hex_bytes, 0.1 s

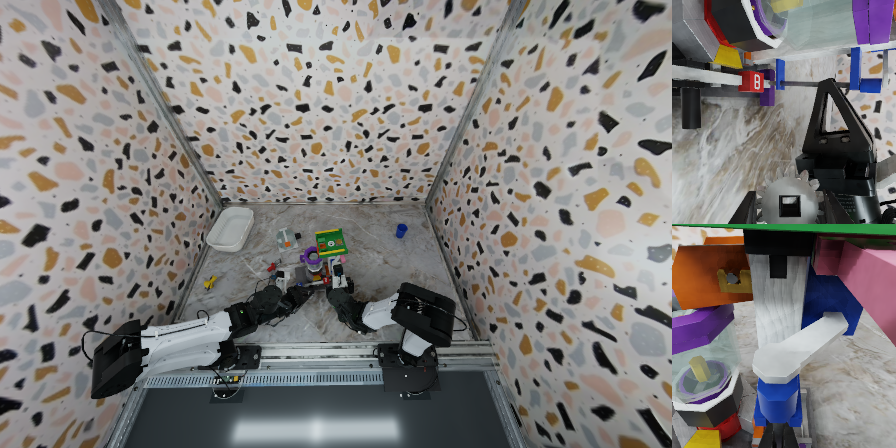R 3 781 402, -21 23 95, 98 0 22, 5. L -91 768 310, 71 47 53, 47 -87 14, 40. Camera 898, 1 77 64, 100 -1 0

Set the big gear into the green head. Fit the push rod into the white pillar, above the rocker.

8038018078017DF807FE8800800800800800800FFF
